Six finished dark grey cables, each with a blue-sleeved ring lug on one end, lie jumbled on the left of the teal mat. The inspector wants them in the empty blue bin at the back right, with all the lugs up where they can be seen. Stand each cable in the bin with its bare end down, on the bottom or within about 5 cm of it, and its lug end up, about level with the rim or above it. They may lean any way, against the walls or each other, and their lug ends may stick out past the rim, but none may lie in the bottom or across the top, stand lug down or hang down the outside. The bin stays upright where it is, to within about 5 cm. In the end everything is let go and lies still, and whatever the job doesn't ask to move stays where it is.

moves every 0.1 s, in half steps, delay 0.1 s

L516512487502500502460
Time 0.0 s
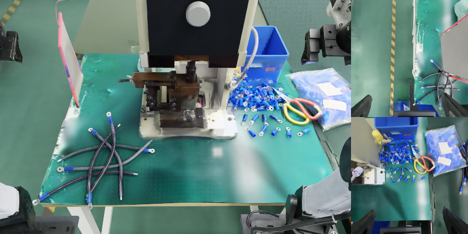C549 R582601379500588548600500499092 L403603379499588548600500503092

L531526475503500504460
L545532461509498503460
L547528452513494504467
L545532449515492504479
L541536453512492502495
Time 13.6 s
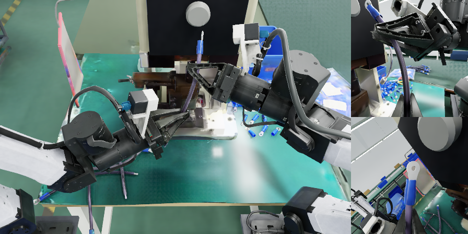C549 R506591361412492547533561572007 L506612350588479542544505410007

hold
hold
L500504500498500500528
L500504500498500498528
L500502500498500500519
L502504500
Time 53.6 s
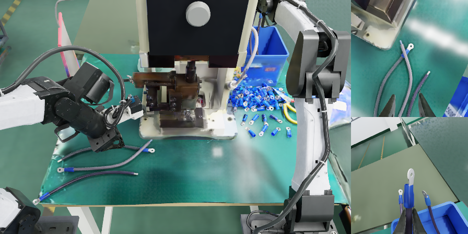C549 R569621483505541591594529481007 L464653362537589525551503414029

R506534513494506489495 L473532498477472512500
R504510512499504492495 L482522503487480508500
R503504510503502493495 L495518507495488505500
R505502509503502493495 L501520506499494504500
R505510509501502494495 L503526506499496504500
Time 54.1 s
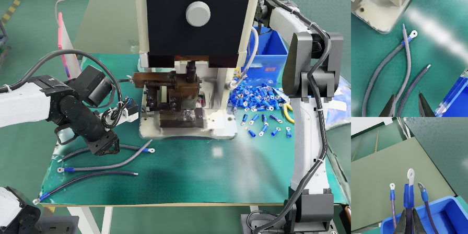C549 R570626484508544589594527479007 L462658360531593520559498419029

R505520505499502494495 L502528502499498506500
R503526506 L499532494497500507500
R503532504497502494495 L498536490497500509500
R503536504495502495495 L497538490495500509500
R503534504495500495495 L497540490495500509500
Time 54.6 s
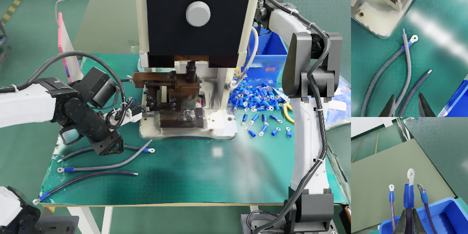C549 R570628484509544590594526478007 L464660361531593521558499418029

R503530504495500495495 L493534491495500509500
R503526504497500494495 L491528491495498507500
R503520504 L491524493497498507500
R503520504 L491522493497498507500
R503518504 L489522492497498507500
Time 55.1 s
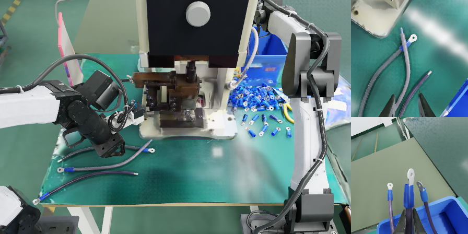C549 R570630484509544589594526478007 L464661361531593520558499418029

R503516504 L489522492497498507500
R502516502 L491518495497498507500
R502510502 L496510499
R500504500 L498504500
hold
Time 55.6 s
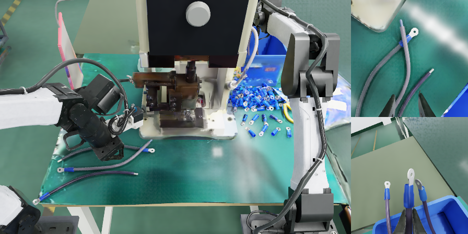C549 R570632484510545589595523478007 L463664360528594519558499419029

hold
hold
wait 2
R502500500500500502529 L506516501502502498500
R502500500500500502529 L510532502
R500500500500500500518 L510546500500502498500
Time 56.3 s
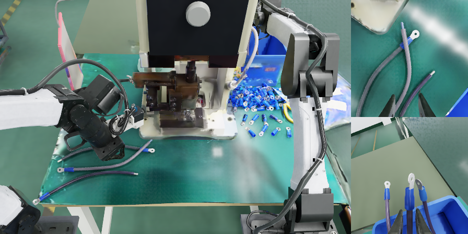C549 R570632484510544589595523478034 L464666361529593521558500419029

L510550500500502498500
L510544502
L508538501
L508532501
L506524499
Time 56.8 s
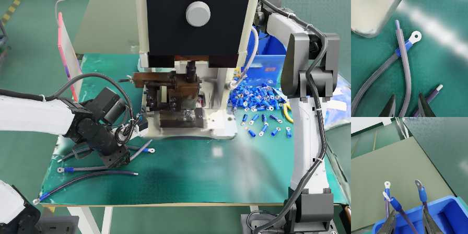C549 R570632484510544589595523478034 L466675362530593522557500418029

L504518499
L504516501
L506516501
L504516499
L502516500
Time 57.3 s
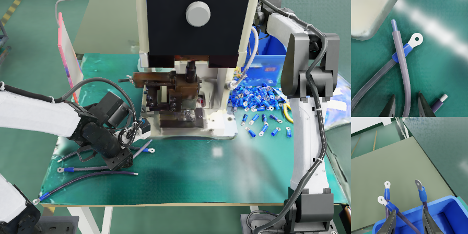C549 R570632484510544589595523478034 L468677363531592522557500418029

L499520496
L497520492494500503500
L495520491493500505500
L492520489493500505500
L492520489493500505500
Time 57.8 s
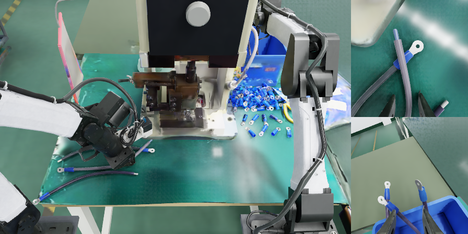C549 R570632484510544589595523478034 L469677364532592524557501418029

L492520489493500505500
L492520489493500505500
L492520489493500505500
L492520489493500505500
L492520489493500505500
L492520489493500505500
L492520489493500505500
L492520489493500505500
L492520489493500505500
R499492492 L492520489493500505472
R500484484 L492520489493500505472
R498472472 L494518485490502503492
R497444464 L493518483490502503495
R494410458510500502500 L493518483490502503495
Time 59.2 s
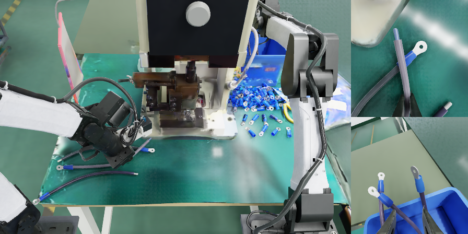C549 R570639481510550586595521477034 L468677365531591526558503419006

R491386457514502502500 L493518483488502504495
R493388453512500502500 L490494477488502504495
R494404448508498501500 L486470472490502503495
R498422446504496501500 L497444470494506499495
R500430445502492500500 L517420479503510491495
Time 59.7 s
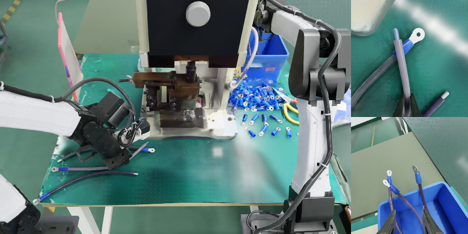C549 R569628473509550586595521477034 L464677360525595518558500418006

R499432443502488500500 L554408494513518482495
R501432443502486500500 L580404504518524475495
R501432441502484500500 L589414499516530475495
R505436443502484498500 L590420492514532476495
R509440442500484498500 L591424488514534474495
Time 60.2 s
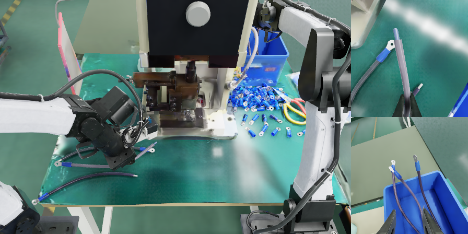C549 R568624462504555584597520483034 L474666356535592518546500411006

R509442442500482498500 L595426488514536472495
R509444440500482498500 L597430489516538471495
R507444440502482498500 L601432489516538471495
R507446440502480498500 L599438485514538474495
R505448441502480498500 L599440483514538474495
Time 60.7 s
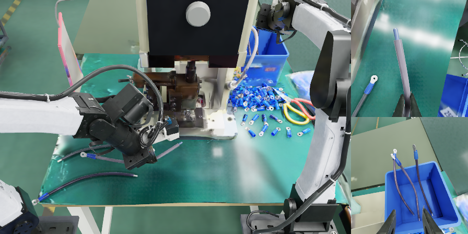C549 R569621451497560580598517491034 L490659352550586515526502403006

R507452438500480500500 L599438483514538472495
R505454439500480500500 L598436481514538472495
R505454439502480500500 L598436479516538471495
R503454441502480498500 L598436477516538471495
R503456439502480498500 L598436477518538471495
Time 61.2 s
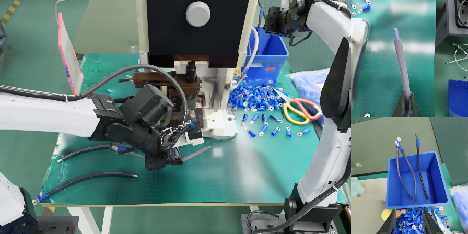C549 R571618440489566575599517499034 L507654347563577508505506400006

R503458439504480499500 L598436477518538471495
R503460439504480499520 L598436477518538471495
R503460439502480500520 L595436475520540471495
R501462439502480500510 L595434475520540471495
R501462439504480499500 L595434475521540468495
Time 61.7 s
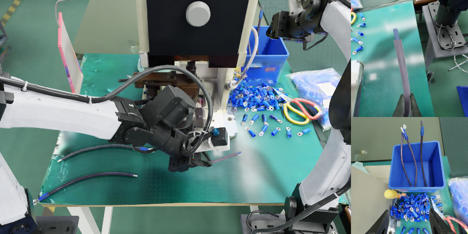C549 R572616428483570570598516508054 L524650343573568500485516402006

R501464439504480499500 L598434479523540466495
R499466439504480499500 L596436479525542466495
R499468439504480499500 L595440484527542466495
R499468438504480499500 L595442488529544463495
R499468439504480501500 L591448498531542463495
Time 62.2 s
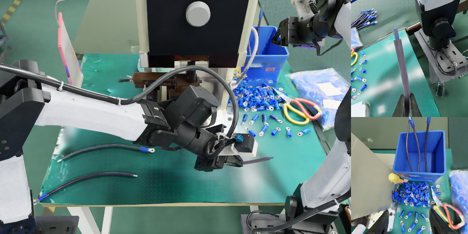C549 R573615417477573564597516517054 L542645341583555491469532411006

R499468439504480501500 L584452509533542463495
R499470439504480501500 L571458526537538464495
R497472440504478501500 L561462539541534463495
R497474440504478501500 L549464559545528463495
R495474440502476502500 L541468571547524463495
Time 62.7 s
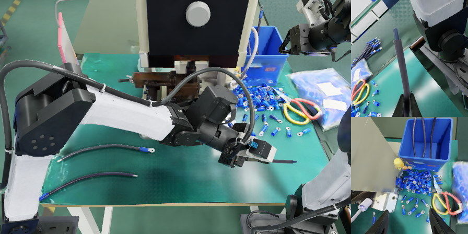C549 R574614405470576558595518525054 L555645345589542482460555427006

R495476442502476502500 L539470567549522464495
R496474444504476501500 L538472561551520466495
R498468448506476501500 L538472549553516466495
R496466446508474501500 L539472541556512467495
R496466450510474502500 L538474535554510470495
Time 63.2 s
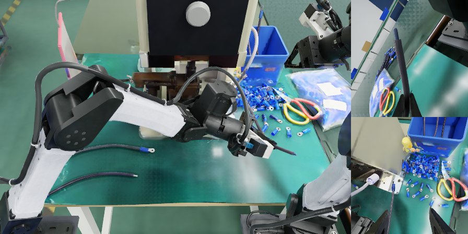C549 R574617392462581545591524534054 L562647355594530484466579450006

R495464454510474502500 L540476536556506469495
R494472458510474500500 L540476538556502469495
R491482467510474500500 L540478538556500471495
R489494481510478498500 L540480534553496474495
R489504492508484501500 L537476531549496474495
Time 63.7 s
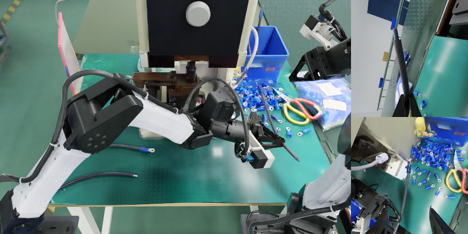C549 R574618384456582536585527545054 L569650360597519487479595477006

R487512496504490501500 L533474527543494477495
R488506498504494501500 L523470521532496483495
R488502502504496501500 L523468517526496484495
R488502504504496501500 L522464513526496484495
R489506506 L524466512526496484495
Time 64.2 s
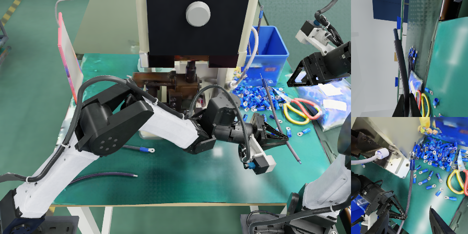C549 R573621384455583534584527548054 L572651363599513492487599495006

R489508506 L524470511524496484495
R489510506 L524472511524496484495
R491508505500502500500 L522472511522496485495
R492502503 L520470511518498487495
R494498501 L516466510515498490495
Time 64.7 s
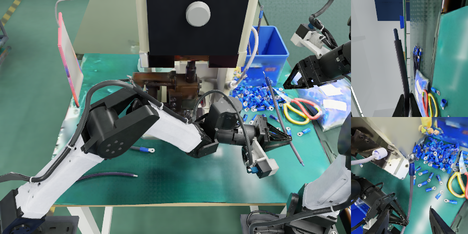C549 R572624385455583533583525549054 L575652363599509493491600503006

R496496501 L514464510511498490495
R494496501 L511462508509498491495
R494494501 L511462508509498491495
R494494501 L511464508509498491495
R496494501 L509472507507498493495
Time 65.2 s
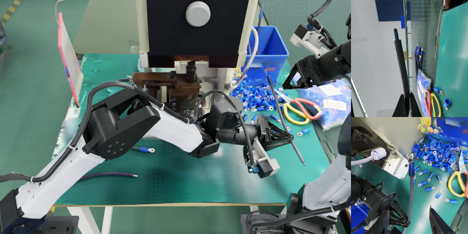C549 R572624385456583533584526548054 L576650364600507494493600506006

R496494499 L505484503503498495495
R496494499 L502492502
R496494499 L500496500
R496494501
R496494501
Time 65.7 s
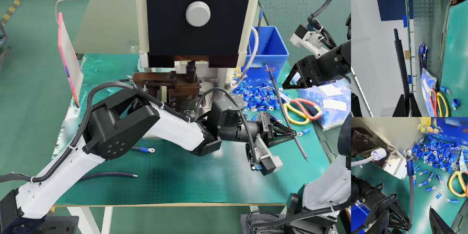C549 R572624385455583533584526547054 L576648364600506495495600507006

R498496498
hold
hold
hold
hold
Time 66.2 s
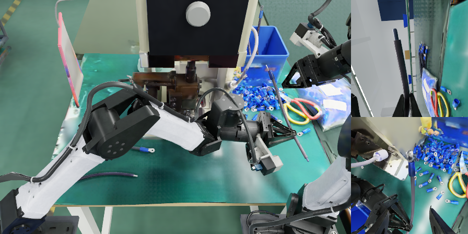C549 R571623385455582534584526548054 L576648364600506495495600507006

R495514509502498500500
R491528518
R485540519
R483544519
R480546517
R480550517494502501500
